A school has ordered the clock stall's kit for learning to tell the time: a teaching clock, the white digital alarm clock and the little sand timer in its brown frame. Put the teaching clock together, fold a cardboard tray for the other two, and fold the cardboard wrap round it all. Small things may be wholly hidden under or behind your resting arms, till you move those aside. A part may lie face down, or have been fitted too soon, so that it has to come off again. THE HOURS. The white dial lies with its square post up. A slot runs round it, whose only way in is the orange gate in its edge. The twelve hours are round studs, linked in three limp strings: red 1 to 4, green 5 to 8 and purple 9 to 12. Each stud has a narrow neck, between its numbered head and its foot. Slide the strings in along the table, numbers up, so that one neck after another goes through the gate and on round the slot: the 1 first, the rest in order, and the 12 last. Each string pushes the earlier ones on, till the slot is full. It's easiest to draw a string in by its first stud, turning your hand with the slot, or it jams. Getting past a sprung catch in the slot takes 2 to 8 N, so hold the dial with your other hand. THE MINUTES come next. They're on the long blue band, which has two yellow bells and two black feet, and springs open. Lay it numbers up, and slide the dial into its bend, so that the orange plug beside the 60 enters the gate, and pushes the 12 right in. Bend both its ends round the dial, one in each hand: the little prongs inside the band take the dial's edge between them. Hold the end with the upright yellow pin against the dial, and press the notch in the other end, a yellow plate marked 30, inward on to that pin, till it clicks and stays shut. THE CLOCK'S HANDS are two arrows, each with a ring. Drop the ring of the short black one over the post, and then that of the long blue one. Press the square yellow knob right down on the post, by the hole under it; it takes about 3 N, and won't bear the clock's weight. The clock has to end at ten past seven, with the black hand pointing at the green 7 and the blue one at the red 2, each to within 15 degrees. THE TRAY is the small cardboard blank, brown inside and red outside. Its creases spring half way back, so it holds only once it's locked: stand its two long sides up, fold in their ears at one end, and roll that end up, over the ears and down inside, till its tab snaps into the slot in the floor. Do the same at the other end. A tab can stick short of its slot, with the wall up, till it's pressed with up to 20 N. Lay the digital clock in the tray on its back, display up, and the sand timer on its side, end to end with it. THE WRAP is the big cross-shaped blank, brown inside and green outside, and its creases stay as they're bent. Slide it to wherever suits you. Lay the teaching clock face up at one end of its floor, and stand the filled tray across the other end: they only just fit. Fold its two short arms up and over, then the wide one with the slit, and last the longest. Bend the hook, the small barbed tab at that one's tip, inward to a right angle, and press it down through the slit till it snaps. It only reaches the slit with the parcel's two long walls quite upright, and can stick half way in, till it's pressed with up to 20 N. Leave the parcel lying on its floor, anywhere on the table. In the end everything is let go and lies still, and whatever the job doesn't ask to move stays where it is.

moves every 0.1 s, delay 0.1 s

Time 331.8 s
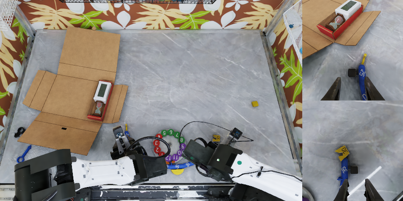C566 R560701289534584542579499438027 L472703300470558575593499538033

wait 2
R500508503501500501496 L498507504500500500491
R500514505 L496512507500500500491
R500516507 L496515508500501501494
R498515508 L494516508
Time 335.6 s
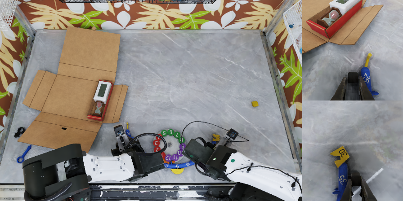C566 R560710292534583544579500439015 L470712304470558575593501537022

L502497500
L501497500
L501497500
L501497500
L501497501
L501497502
L501497502
L501497502
L501497502
L501497502
L501497502501500500480
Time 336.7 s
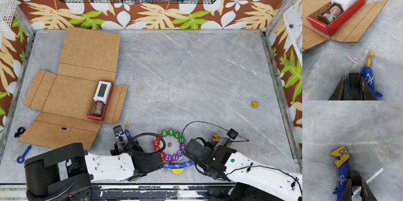C566 R560710292534583544579500439015 L470713304470559575593500537020

L501497502501500500480
L500497502501500500486
L500497502501500500486
L500497502501500500486
L500497502
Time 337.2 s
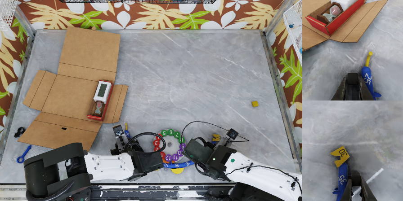C566 R560710292534583544579500439015 L470712304470559575593500537015

L500497502
L500498501
L500498501
hold
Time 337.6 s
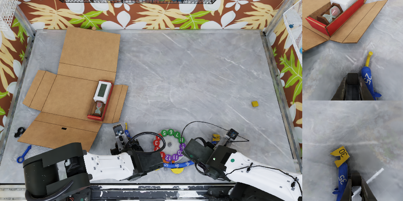C566 R560710292534583544579501439015 L470712305470559575593500537015

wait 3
R497500505500495500490 L506499505500506500490
R494499511500490500490 L512499509500512500490
R491499516500484500490 L517500513500519500490
R489499519500480500490 L522501515500524499490
R487499520500477500490 L527501515500527499490
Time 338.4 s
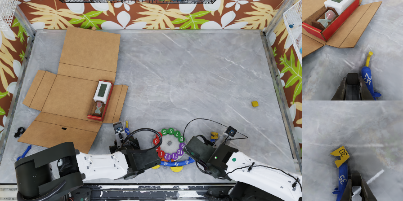C566 R559710295530583547584501445015 L470712307478559578596501527015

R485499520500476500490 L531501516500529499490
R483499520500475500490 L535500515501531499490
R481499519501474500490 L537499514501532499490
R480499519501474500490 L537498512501533499490
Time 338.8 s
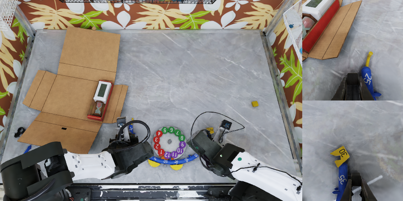C566 R557710300522583551592500461015 L474712312496560580600501505015

R479499518501474501490 L538497511501534500490
R478499518501474501490 L539497508501534499490
R478499517501474501490 L540497506502535499490
R477499516501474500490 L540498504502535499490
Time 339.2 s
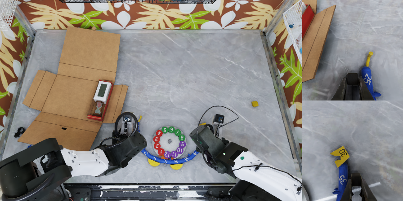C566 R553710305511583555598500481015 L480712316515560578598501480015

R476499515501474500490 L540498503502535499490
R476498514501474500490 L540499501502536498490
R477498513501474500490 L541499499502536498490
R476498512500475500490 L541499497502536498490
